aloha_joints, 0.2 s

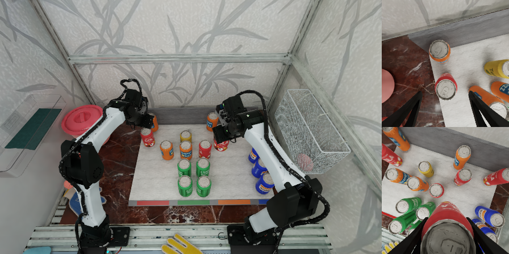R joints 18 86 89 -64 -1 -2, 343 -194 258, 45 17 -88, 34 -94 -1, 66. L joints -15 115 107 -53 -1 -1, 483 183 184, 47 -10 -88, -23 -97 -1, 80. Camera -130 -57 877, 64 0 -77, -1 -100 -1
[-0.255, 2.013, 1.863, -0.930, -0.024, -0.011, 0.85, 0.307, 1.504, 1.552, -1.120, -0.020, -0.038, 0.70]

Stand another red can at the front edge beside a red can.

[-0.252, 2.028, 1.850, -0.954, -0.013, -0.002, 0.86, 0.431, 1.452, 1.510, -1.085, -0.014, -0.031, 0.53]
